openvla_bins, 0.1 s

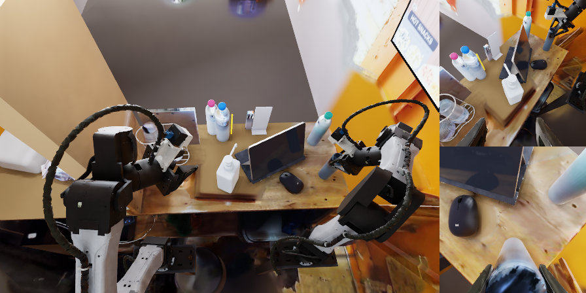R 404 47 840, -34 13 93, 71 -61 35, 46. L -79 35 581, 64 -18 75, 63 67 -39, 51. Camera 894, -2 -49 -87

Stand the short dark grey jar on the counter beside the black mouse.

128 129 130 128 128 128 1 128 128 128 128 128 128 142
